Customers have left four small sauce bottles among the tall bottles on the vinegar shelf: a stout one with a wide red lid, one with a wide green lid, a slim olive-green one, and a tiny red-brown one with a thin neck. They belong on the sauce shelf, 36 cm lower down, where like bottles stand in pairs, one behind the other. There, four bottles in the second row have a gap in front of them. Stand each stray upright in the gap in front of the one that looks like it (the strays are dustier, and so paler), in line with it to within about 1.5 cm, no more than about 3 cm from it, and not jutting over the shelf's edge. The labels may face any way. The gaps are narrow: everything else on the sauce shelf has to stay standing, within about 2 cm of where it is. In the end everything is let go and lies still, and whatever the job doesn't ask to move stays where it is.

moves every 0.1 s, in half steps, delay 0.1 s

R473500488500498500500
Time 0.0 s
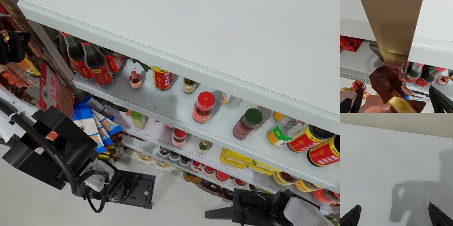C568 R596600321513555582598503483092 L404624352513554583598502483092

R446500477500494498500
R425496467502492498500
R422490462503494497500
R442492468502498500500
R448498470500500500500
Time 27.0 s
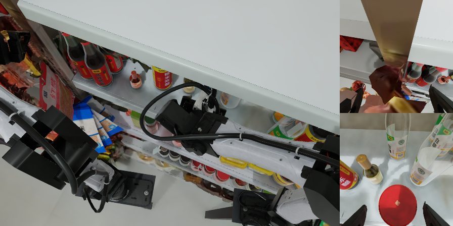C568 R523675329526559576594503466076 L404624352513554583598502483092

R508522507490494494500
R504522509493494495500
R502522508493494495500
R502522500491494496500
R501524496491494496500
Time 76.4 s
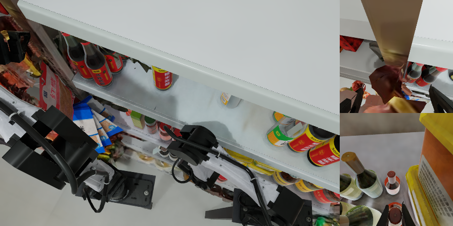C568 R548773320544549575586502449015 L404624352513554583598502483092

R500516508493494497490
R499520504493494497490
R497522505494496499490
R497518503494496499490
R494512501496496501490
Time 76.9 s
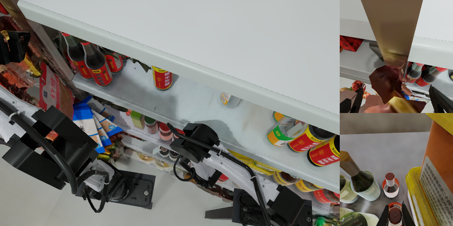C568 R549775321544549575586500449015 L404624352513554583598502483092

R496510499496496501490
R496508499496496501490
R496508499496496501490
R496506499
R496506499
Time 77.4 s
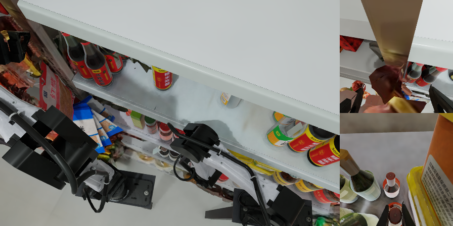C568 R549775322544550575586500450015 L404624352513554583598502483092

R498506498
hold
hold
hold
hold
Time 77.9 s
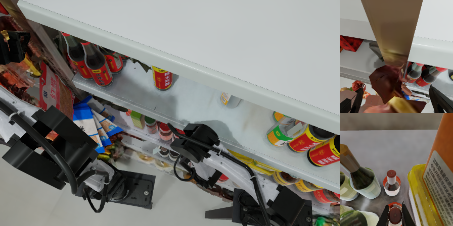C568 R548776321543551575587499451015 L404624352513554583598502483092

hold
R498492502500500502514
R497486503500500502509
R489474494500500502507
R478462484
R471456478501496506500
R458456475506494511500
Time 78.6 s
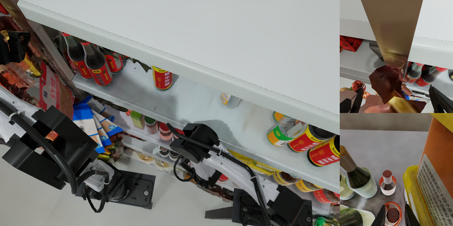C568 R549774319544551574587496451025 L404624352513554583598502483092

R462460465505492511500
R465460461505490511500
R462452457505486511500
R459448452503484512500
R465456461502488510500
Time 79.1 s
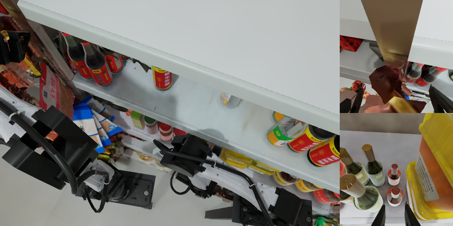C568 R543767311536550579591497460025 L404624352513554583598502483092

R472470473503494512500
R480480482502498510500
R486482481500498508500
R484482481500496508500
R484482481500496508500
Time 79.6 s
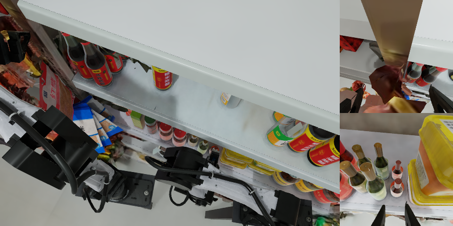C568 R540764306531550581594497465025 L404624352513554583598502483092

R485484487500498508500
R488486490500500508500
R489488494499500506500
R489488494499500506500
R489488496
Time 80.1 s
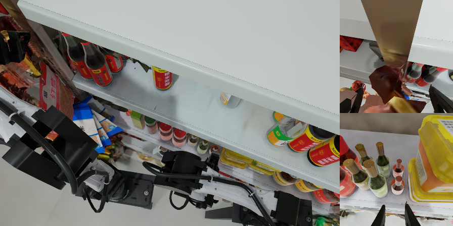C568 R540763304530550581594498466025 L404624352513554583598502483092

R489488496
R489490496
R493496497
hold
hold
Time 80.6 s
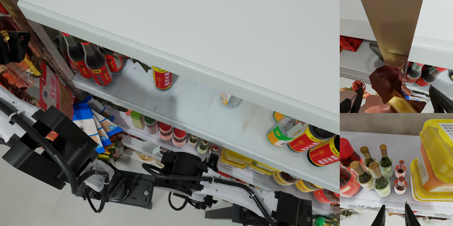C568 R538761304529550582594501467025 L404624352513554583598502483092

hold
hold
hold
hold
hold
